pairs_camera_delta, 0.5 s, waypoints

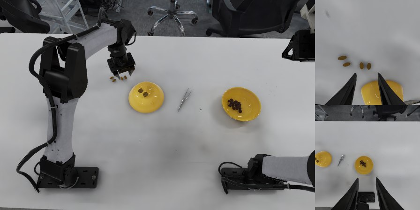R 361 -135 511, 0 -1 100, 100 1 0, 34. L -145 -131 839, 1 47 88, 91 -36 18, 43. Camera 715, -1 -46 -89

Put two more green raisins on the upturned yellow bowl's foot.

R: position x=+0 y=+0 z=+0 rotation rx=+0.0 ry=+0.0 rz=-0.1 grip=+1 | L: position x=-7 y=-5 z=+2 rotation rx=+0.3 ry=-0.9 rz=-1.1 grip=+1
